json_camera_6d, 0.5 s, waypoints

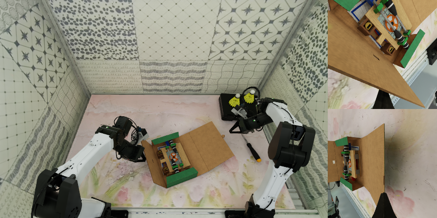R 345 114 884, -68 43 59, 72 21 67, 0. L -91 227 779, 56 57 60, 74 -4 -67, 0. Camera 882, 0 -64 -77
{"right": {"position": [0.345, 0.114, 0.884], "rotation": [-0.168, -0.877, 0.451, 0.716, 0.206, 0.667], "gripper": 0.000}, "left": {"position": [-0.091, 0.227, 0.779], "rotation": [0.358, -0.821, 0.445, 0.745, -0.036, -0.666], "gripper": 0.000}}

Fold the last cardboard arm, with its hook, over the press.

{"right": {"position": [0.345, 0.114, 0.884], "rotation": [-0.172, -0.874, 0.455, 0.716, 0.207, 0.667], "gripper": 0.000}, "left": {"position": [-0.031, 0.189, 0.797], "rotation": [0.331, -0.843, 0.424, 0.770, -0.018, -0.638], "gripper": 0.000}}
